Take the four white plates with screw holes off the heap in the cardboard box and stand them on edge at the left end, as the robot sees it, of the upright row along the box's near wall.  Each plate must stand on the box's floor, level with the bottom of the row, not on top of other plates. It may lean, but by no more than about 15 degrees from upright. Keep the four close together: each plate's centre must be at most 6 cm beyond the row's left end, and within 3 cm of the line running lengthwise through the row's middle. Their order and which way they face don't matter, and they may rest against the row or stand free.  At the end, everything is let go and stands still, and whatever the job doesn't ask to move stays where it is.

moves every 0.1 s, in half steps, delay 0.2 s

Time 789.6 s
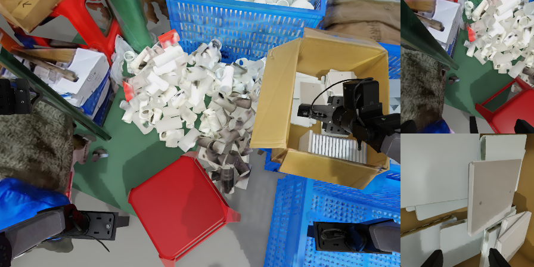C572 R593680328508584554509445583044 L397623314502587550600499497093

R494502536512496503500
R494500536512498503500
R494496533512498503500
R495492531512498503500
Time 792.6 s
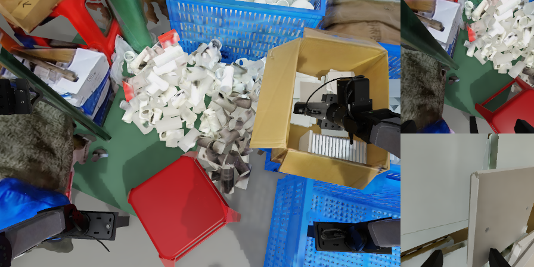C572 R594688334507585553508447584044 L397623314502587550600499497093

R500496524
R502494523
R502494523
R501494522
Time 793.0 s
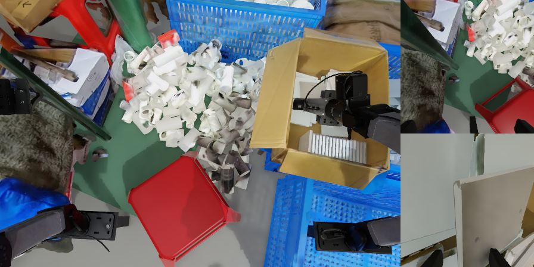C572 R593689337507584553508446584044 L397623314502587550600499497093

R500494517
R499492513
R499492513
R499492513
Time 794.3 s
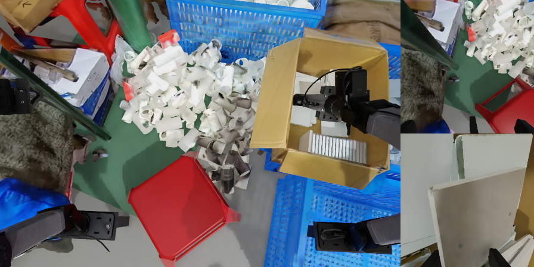C572 R593688340507584554509446584044 L397623314502587550600499497093

hold
hold
hold
hold
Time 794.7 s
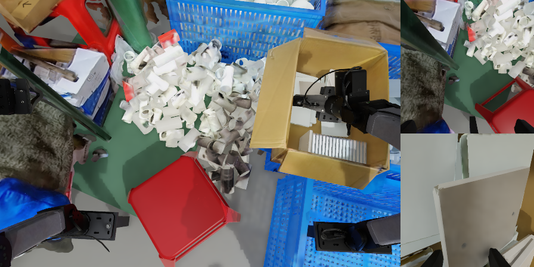C572 R593688339507584553508446584044 L397623314502587550600499497093

hold
R501496502502500499460
R501494502503500500460
R493500497498498501471
R486546470483494500484
R482550454477492502491
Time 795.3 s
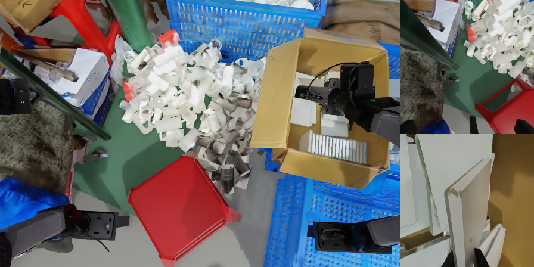C572 R594679346508577563510436576013 L397623314502587550600499497093

R481524460484492502491
R482494464492492503491
R481464470501492504491
R481452470503492505491
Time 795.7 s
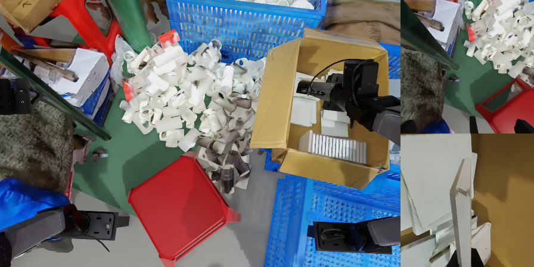C572 R594677347508575565511434575009 L397623314502587550600499497093

R480448475510492507491
R479444478515492507491
R476444477516492508491
R478466479512492506491
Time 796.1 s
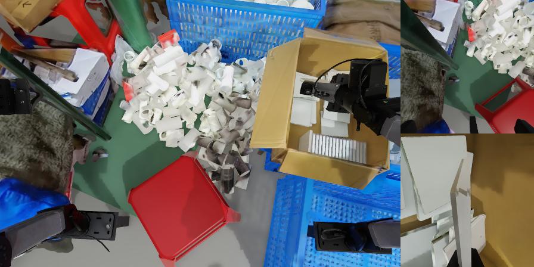C572 R594670344507574567510433573009 L397623314502587550600499497093

R480488482503492505491
R483506487501494504491
R483512487498494504491
R483510490500494503491
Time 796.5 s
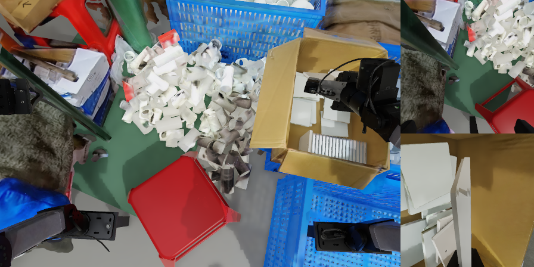C572 R593663342506570571510428569009 L397623314502587550600499497093

R483510490501494504491
R485506493501494504491
R490496500
R493486505507498503491
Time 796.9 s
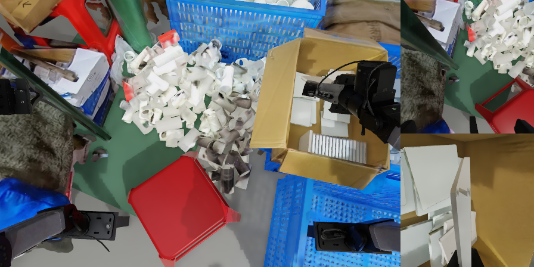C572 R592666341505572570509430571009 L397623314502587550600499497093

R496486505506500501491
R497490507
R500496507
R502496506
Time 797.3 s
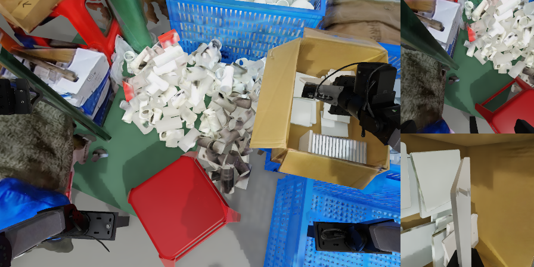C572 R591665340503571570509430571009 L397623314502587550600499497093

R502498506
R502498503
R502500503
hold
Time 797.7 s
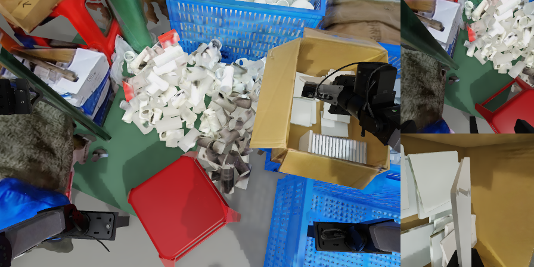C572 R591664341502571571509429570009 L397623314502587550600499497093

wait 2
R503502500492514506491
R505500497485528513491
R503500493477538519491
R503504488470546519491
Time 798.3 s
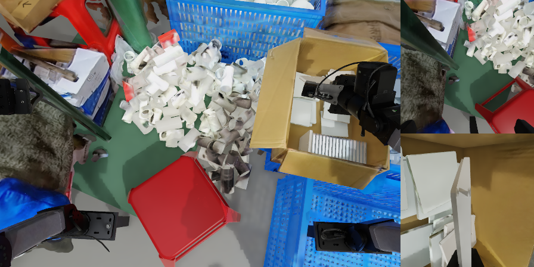C572 R591664341503570571512429570009 L397623314502587550600499497093

R503514476462550520491
R504522468458552517491
R502524459457552519491
R502522454456554517491
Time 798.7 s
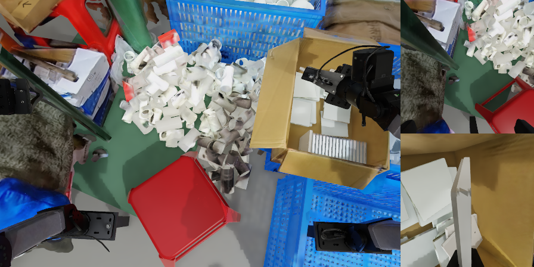C572 R589660343506576565532437571009 L397623314502587550600499497093

R497520451456554517491
R493520449456554517491
R491520443454554515491
R489520439453552517491
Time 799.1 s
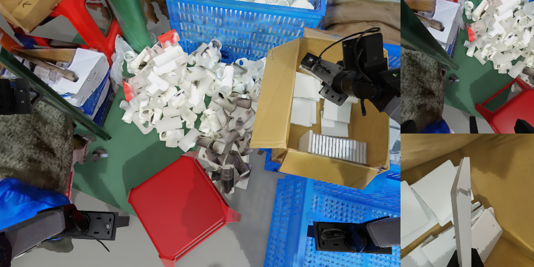C572 R586660342509585552555453569009 L397623314502587550600499497093

R483518436453552517491
R480516431452552519491
R474516425454550521491
R470514423452550522491
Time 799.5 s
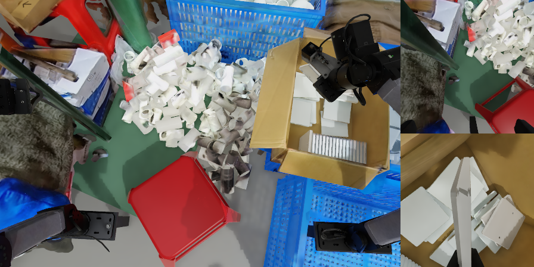C572 R582659339510592538574468559009 L397623314502587550600499497093

R467514420452550522491
R466512421450550523491
R467512416450550523491
R466512411450548523491
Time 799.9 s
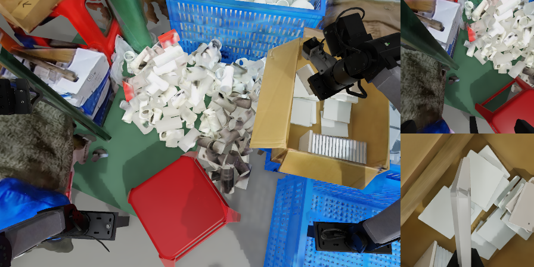C572 R577658334504597524588485544009 L397623314502587550600499497093

R465514407449548522491
R466514404449548522491
R471518401447548518491
R474522395443546516491
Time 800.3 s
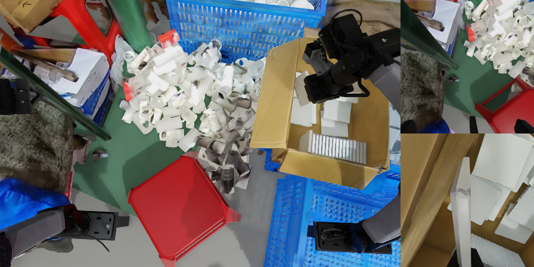C572 R571658327494599511597503525009 L397623314502587550600499497093

R488534388441546510491
R500540387441544503491
R505528400450534499491
R509516417458530496491
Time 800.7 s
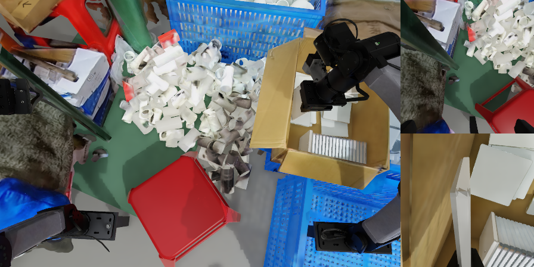C572 R567662319485599496599515503009 L397623314502587550600499497093

R514510426461526494491
R516512427461522491491
R518512428462520488491
R518510433463516490491
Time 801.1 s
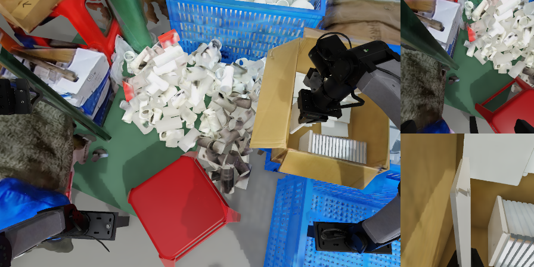C572 R567667314484598486598514488009 L397623314502587550600499497093

R515508432466510490491
R514510431466506490491
R513512429464504491491
R513510429466502490491
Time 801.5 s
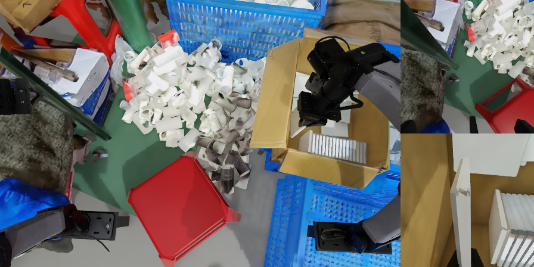C572 R567669311485597483597512481009 L397623314502587550600499497093

R511506433467500492491
R512504437470500492491
R512500442470502492491
R515500442470502492491
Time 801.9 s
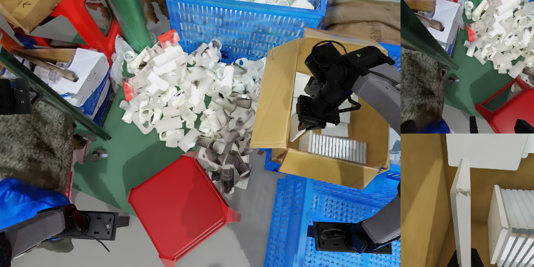C572 R567670310486597480598510481009 L397623314502587550600499497093

R515500442471502494491
R514500443471502494491
R513500446473502493491
R512498455478502494491
R510498466481500494491
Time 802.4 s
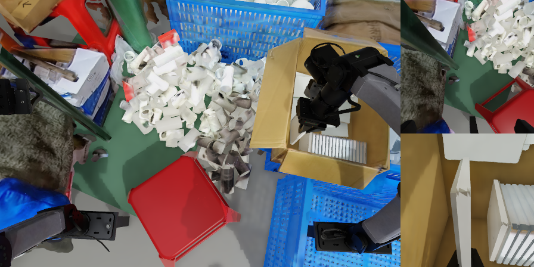C572 R568670307486596477598509480009 L397623314502587550600499497093

R509500474487500495491
R506500484490500497491
R503500493
hold
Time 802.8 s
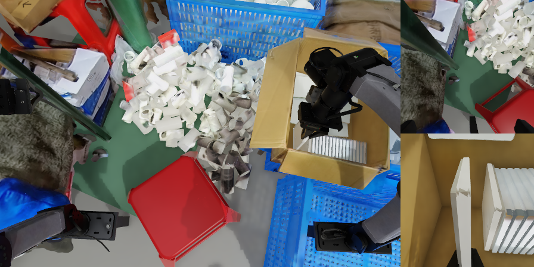C572 R569670303488595470598505479009 L397623314502587550600499497093

hold
hold
hold
hold
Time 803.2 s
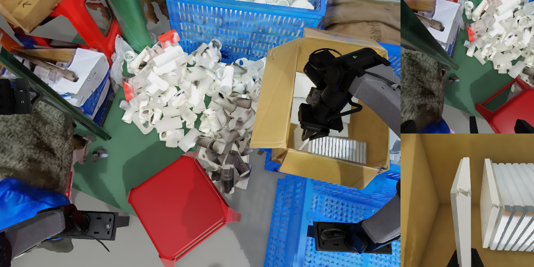C572 R569670302489594468598504479009 L397623314502587550600499497093

R503506498499498498491
R508512494
R510516490498498497491
R512516489
R512512496500498497491
R512512499500500497491
R514510502
